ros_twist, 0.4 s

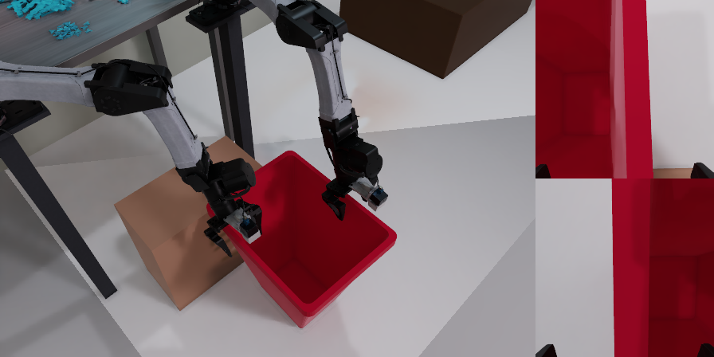R -494 -277 -365, -32 4 -95, 6 100 2, 91. L -377 2 -354, -51 -2 -86, 7 100 -6, 92. Camera -890 336 604, 49 -41 -77, -68 -73 -5

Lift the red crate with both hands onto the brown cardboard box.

right_twist: {linear: {x: 0.001, y: 0.000, z: 0.000}, angular: {x: 0.00, y: 0.00, z: 0.00}}
right_gripper: {position: 0.092}
left_twist: {linear: {x: 0.001, y: 0.001, z: -0.001}, angular: {x: 0.00, y: -0.01, z: 0.00}}
left_gripper: {position: 0.092}
